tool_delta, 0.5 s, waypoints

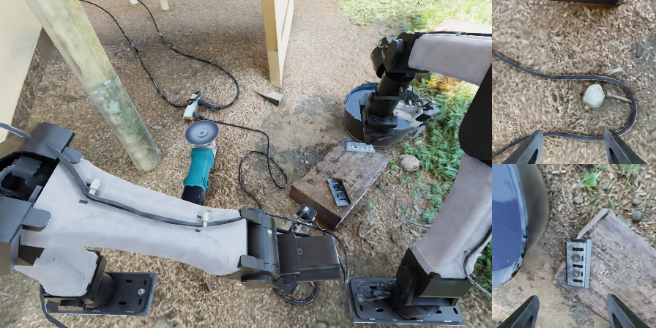R 330 469 472, 9 99 13, -12 14 -98, 69. L 65 523 149, 24 92 31, 78 1 -63, 63. Camera 600, -1 79 61, 100 2 0

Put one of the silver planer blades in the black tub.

R500500500500500500499 L505515505499503501499
